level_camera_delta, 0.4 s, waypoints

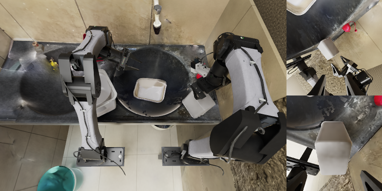R 273 539 254, 7 99 -8, 88 -2 48, 91. L -14 559 398, 90 40 -15, 38 -58 72, 34. Camera 701, 2 92 40, 100 -2 0

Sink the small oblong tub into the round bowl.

R501546499497501501501 L500500499500500500501
